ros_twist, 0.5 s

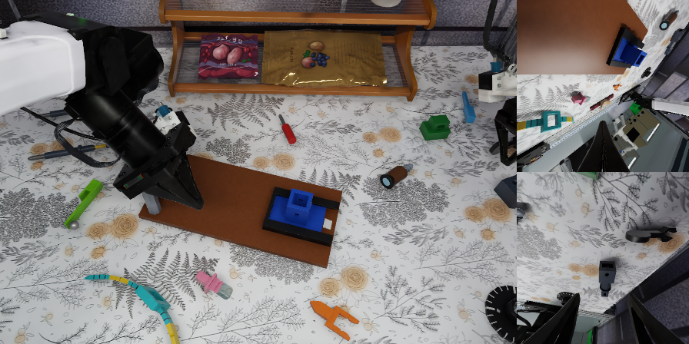R 370 -423 95, -18 -4 -98, 38 -93 -3, 65. L 264 78 127, -31 -59 -74, 13 -80 58, 0. Camera -30 4 590, 59 -2 -81, -2 -100 1

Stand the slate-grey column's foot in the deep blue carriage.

right_twist: {linear: {x: -0.013, y: -0.007, z: -0.024}, angular: {x: -0.01, y: 0.03, z: -0.03}}
right_gripper: {position: 0.065}
left_twist: {linear: {x: 0.000, y: 0.000, z: 0.000}, angular: {x: 0.00, y: 0.00, z: 0.00}}
left_gripper: {position: 0.000}
